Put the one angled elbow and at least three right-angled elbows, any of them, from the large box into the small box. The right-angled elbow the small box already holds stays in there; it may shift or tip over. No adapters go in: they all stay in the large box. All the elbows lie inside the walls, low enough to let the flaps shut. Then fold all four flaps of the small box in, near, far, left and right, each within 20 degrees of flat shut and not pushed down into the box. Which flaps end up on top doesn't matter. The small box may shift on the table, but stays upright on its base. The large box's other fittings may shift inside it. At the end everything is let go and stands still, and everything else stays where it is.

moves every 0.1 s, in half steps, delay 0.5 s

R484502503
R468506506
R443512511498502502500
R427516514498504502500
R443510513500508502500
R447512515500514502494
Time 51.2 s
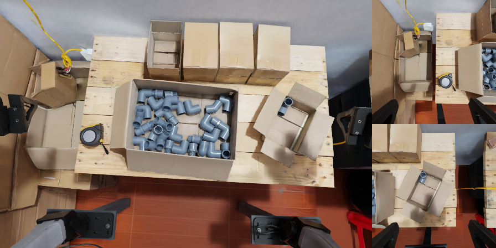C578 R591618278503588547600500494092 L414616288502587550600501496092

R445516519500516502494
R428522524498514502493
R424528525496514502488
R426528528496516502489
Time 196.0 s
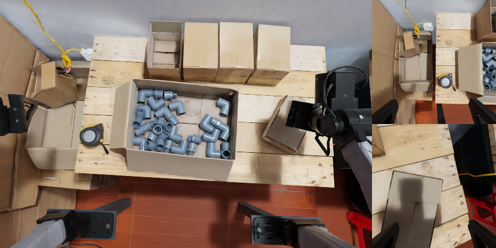C578 R588660288530591528593479469091 L414616288502587550600501496092

R481484457497502522500
R479474457499502522500
R482476461499502520500
R486478469501502516500
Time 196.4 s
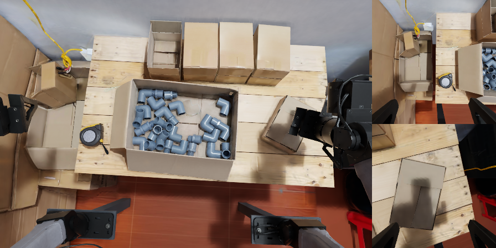C578 R586656282521593529594489469091 L414616288502587550600501496092

R489480479501502512500
R489482483503502510500
R489480485503500510500
R491480487503500510500
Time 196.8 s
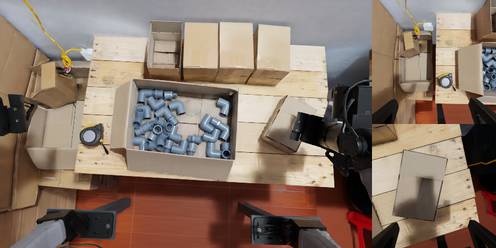C578 R584655278516595528594493468091 L414616288502587550600501496092

R491480487503500510500
R491480487503500510500
R491480489503500510500
R491480489503500510500
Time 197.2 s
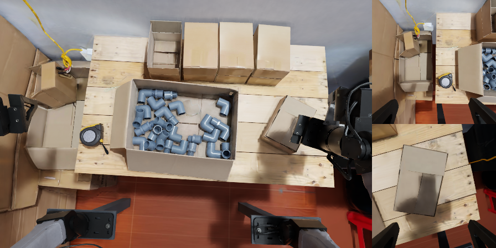C578 R584654276515595527594495467091 L414616288502587550600501496092

R491480489504500508500
R491480489506500508500
R493480490506500508500
R491480489505500510500
R491480489505500510500
R491480489506500508500
R493480490506500508500
R493480490506500508500
R491480489506500508500
R491480489506500508500
R491480489506500508500
R491480489505500510500
R491480489505500510500
R492482492504500508500
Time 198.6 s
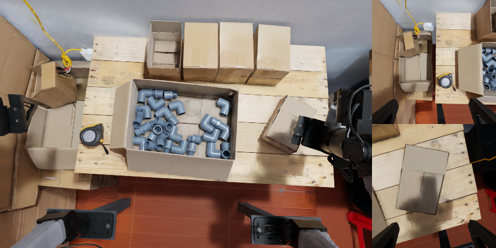C578 R584654276513595527595496468091 L414616288502587550600501496092

done
